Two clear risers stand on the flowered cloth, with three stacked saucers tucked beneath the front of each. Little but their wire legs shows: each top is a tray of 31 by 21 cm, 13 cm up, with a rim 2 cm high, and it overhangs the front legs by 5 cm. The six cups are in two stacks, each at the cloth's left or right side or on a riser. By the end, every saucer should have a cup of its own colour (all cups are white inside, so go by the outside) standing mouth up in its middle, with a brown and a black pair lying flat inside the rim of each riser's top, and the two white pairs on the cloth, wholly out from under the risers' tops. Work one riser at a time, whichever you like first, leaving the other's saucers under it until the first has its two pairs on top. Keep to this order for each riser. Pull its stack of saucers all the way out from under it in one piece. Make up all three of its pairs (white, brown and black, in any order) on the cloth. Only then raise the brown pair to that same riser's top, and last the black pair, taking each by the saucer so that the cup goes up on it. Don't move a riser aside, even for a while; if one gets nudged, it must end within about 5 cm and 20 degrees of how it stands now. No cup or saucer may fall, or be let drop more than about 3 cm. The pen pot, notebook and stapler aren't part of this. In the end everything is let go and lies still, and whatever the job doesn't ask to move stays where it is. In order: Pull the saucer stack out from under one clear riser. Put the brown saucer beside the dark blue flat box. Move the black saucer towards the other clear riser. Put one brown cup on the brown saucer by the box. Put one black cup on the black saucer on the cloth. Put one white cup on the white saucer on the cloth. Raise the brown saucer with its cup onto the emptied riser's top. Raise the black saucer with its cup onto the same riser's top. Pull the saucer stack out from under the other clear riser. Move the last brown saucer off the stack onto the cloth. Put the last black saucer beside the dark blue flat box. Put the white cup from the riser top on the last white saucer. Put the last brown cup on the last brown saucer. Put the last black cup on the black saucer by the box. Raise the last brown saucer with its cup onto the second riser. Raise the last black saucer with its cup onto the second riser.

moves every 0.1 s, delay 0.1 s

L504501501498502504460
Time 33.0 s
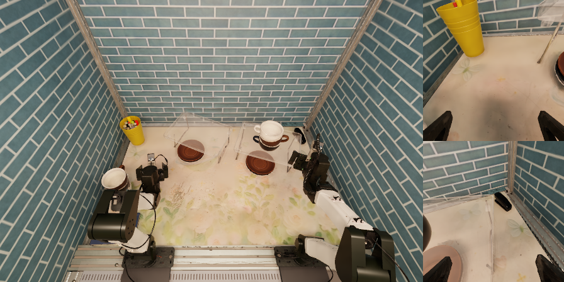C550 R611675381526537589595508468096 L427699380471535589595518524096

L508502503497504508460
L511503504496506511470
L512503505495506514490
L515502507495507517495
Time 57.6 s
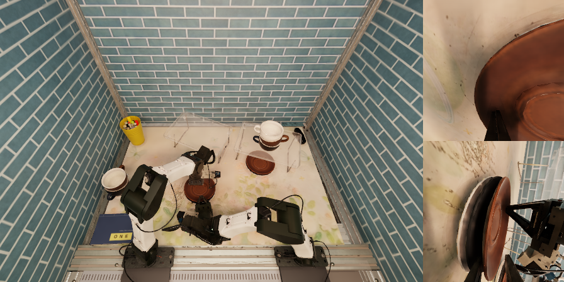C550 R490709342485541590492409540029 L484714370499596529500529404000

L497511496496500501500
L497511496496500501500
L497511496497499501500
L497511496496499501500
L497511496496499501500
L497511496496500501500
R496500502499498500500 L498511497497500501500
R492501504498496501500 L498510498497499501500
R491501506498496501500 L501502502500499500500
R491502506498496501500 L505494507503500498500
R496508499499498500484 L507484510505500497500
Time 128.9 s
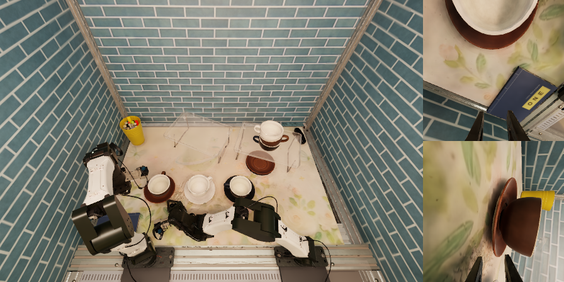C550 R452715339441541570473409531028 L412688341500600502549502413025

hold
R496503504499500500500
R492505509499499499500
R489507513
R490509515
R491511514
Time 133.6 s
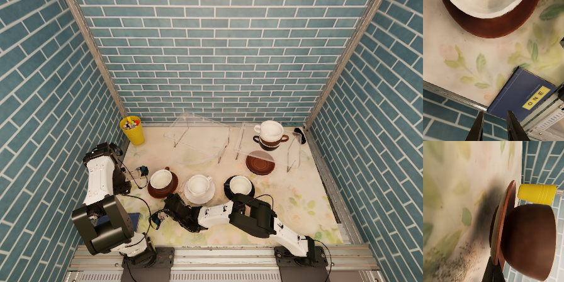C550 R449713349447540575470409528003 L412688341500600502549502413026

R492461507505506515498
R492463507505505514498
R492467505505504513498
R493472503504502511498
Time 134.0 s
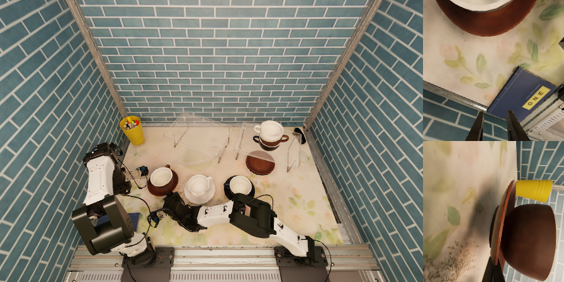C550 R449710350449537578474407527003 L412688341500600502549502413026

R494478502503501509498
R496484501502500507498
R496488500501499504498
R497492499
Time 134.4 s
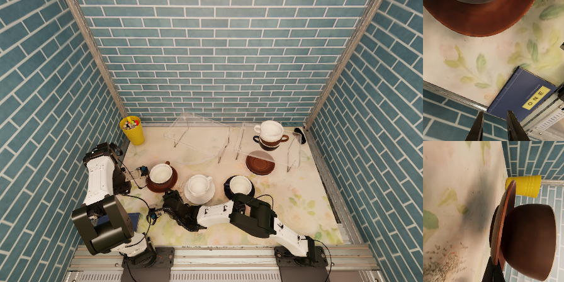C550 R448705352449531580482405525003 L412688341500600502549502413026

R498495499
R499497499
R499498499
hold
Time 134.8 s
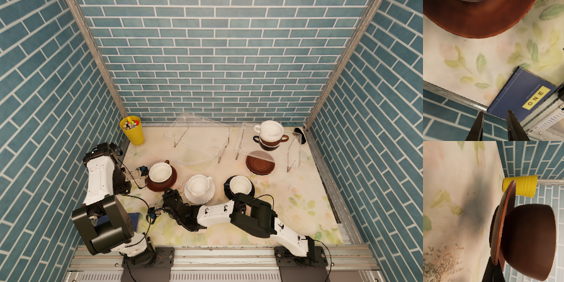C550 R448703352448530580483404524003 L412688341500600502549502413026

R499501499
R499503499
R499503498
R499503499
R500503499
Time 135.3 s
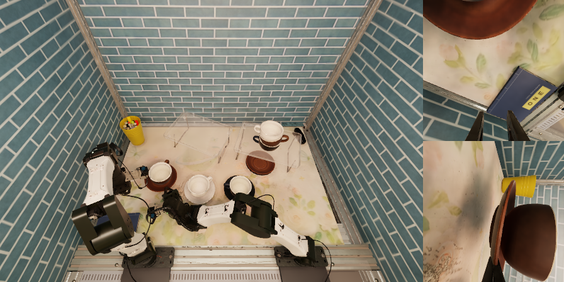C550 R448703352448529580484404524003 L412688341500600502549502413026

R500503499
R500503499
R501503500
R501503500
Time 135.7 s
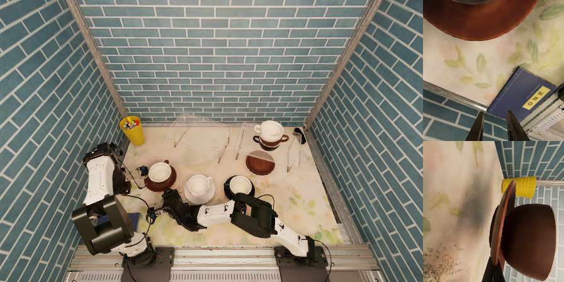C550 R447703351447530580484404525003 L412688341500600502549502413026

R516493505499507497498
R531483510498514495498
R542470511498516495498
R548461511499516496498
R550461510499514496498
